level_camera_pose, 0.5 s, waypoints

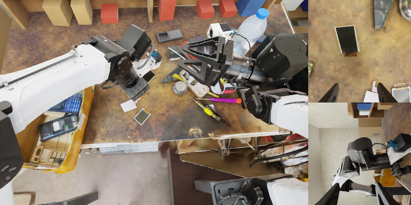R 88 353 255, -97 0 24, 0 100 -1, 58. L -37 550 272, 18 96 19, 64 4 -77, 61. Camera 590, 4 93 37, 100 -4 0
R522588314403500524500600499058 L491638318518596519564504423061

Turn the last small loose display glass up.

R522588314403500524500600498058 L488636309517598511550501414062
